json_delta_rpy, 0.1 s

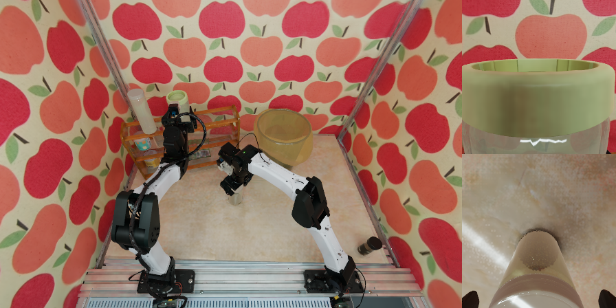R 343 51 116, 14 12 -98, 72 -70 1, 95. L 524 271 380, 97 10 24, 11 -99 -1, 79. Camera -134 72 883, 65 0 -76, 0 -100 0

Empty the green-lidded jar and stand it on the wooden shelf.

{"right": {"grip": 1.00}, "left": {"position": {"x": -0.2, "y": 0.8, "z": 0.5}, "grip": 0.65}}
